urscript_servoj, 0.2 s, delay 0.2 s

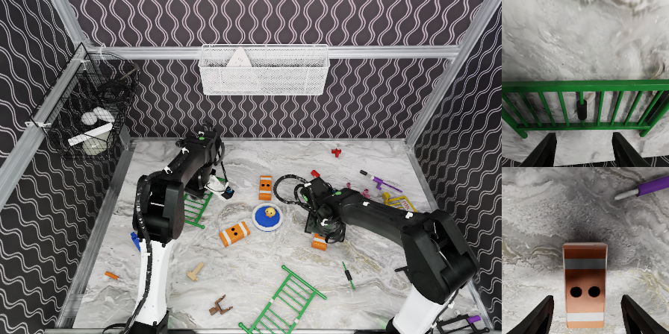R joints 31 101 64 -44 11 48, 306 -160 47, 23 -10 -97, -31 -95 2, 65. L joints -12 132 112 -68 -14 97, 452 243 53, 8 24 -97, -94 34 0, 56. Camera -125 56 891, 63 1 -78, 0 -100 -1
servoj([0.5482, 1.7629, 1.1126, -0.7750, 0.1978, 0.8368]) # right
rq_move(77) # right
servoj([-0.2177, 2.3100, 1.9577, -1.1907, -0.2428, 1.7011]) # left
rq_move(103) # left

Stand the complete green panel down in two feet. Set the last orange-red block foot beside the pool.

servoj([0.5359, 1.8061, 1.0760, -0.6695, 0.1888, 0.8130]) # right
rq_move(76) # right
servoj([-0.2091, 2.3449, 1.9328, -1.1166, -0.2436, 1.7101]) # left
